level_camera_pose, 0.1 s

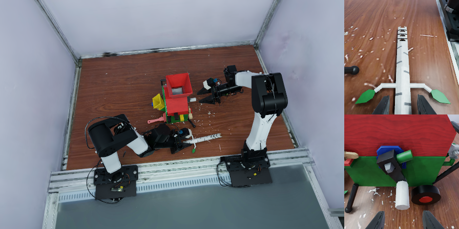R 125 840 532, -93 33 -13, -14 0 99, 41. L 57 909 324, 86 47 20, 22 0 -98, 30. Camera 936, -2 89 46, 100 2 0
R531710383407533487486500599041 L514727331586547520522500402030

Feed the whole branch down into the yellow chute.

R531710383407534487486500599042 L515730331586547520522500402027
